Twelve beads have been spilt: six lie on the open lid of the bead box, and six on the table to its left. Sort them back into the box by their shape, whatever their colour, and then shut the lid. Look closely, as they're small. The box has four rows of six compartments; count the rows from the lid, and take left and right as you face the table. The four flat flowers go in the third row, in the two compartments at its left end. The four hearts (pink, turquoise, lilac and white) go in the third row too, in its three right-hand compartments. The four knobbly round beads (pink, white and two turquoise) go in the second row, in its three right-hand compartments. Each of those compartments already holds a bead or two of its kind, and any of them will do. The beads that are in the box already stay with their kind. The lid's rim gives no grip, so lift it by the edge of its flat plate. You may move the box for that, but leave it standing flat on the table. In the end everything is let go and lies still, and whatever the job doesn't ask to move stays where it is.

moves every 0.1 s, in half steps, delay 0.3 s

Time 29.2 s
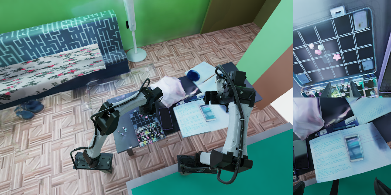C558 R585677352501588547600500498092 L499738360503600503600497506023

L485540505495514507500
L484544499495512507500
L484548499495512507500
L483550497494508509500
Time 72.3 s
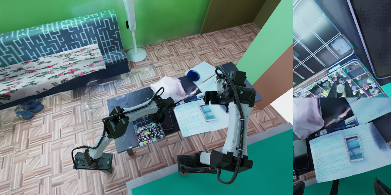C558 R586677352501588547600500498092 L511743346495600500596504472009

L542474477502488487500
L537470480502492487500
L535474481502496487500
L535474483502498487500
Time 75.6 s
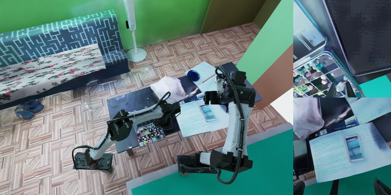C558 R586677352501588547600500498092 L519744341499600500598501480015

hold
L507476505503500493500
L516452509507500486500
L508434509507498486500
L497426505504496491500
L465440501503494495500
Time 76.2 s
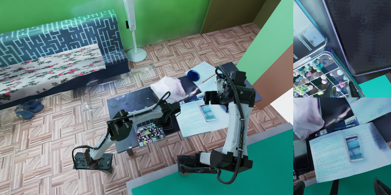C558 R586677352501588547600500498092 L520743341501600501598499480019

L445458499502490498500
L427474492498490502500
L421490494498490502500
L416504490497490505500
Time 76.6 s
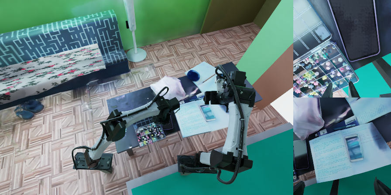C558 R586677352501588547600500498092 L516730342506600504598495483019

L408510488497492507500
L437512490497494505500
L437514490497496505500
L429520490497496505500
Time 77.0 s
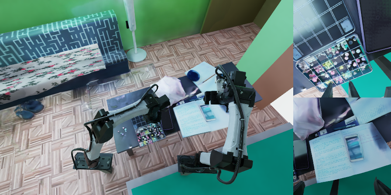C558 R586677352501588547600500498092 L502726341506600504599494489019

L412522487497494507500
L437518490
L439520490497498505500
L428528488497498505500
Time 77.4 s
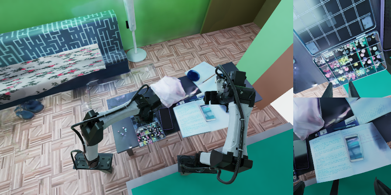C558 R586677352501588547600500498092 L491725340506600505600494494019

L410532488495496507500
L436526488497500505500
L441530490497500505500
L432538487495500505500
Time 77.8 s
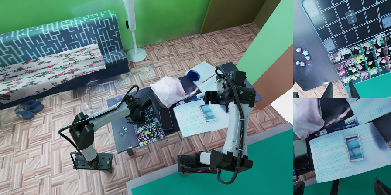C558 R586677352501588547600500498092 L480726339506600505600494499019

L417540484493498507500
L417544484495496505500
L419550484495496505500
L442544485495500505500
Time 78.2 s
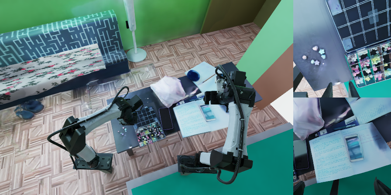C558 R586677352501588547600500498092 L469728339506600505600494503019

L452546485493500506500
L454550487495498503500
L452556483493494506500
L460556482493492506500
